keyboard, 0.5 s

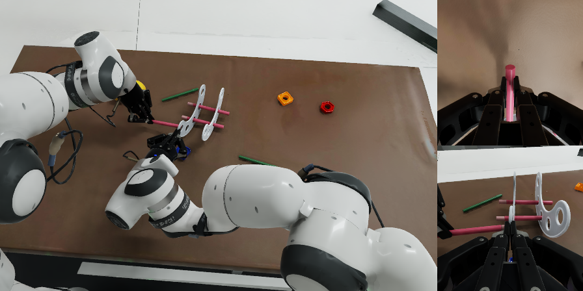R -121 836 506, 31 31 90, 95 -1 -33, 4. L -222 882 587, 29 95 -7, 24 0 97, 11. Camera 929, 1 87 48, 100 -1 0

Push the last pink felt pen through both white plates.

R> x4 L> a20 f1 w4 x11
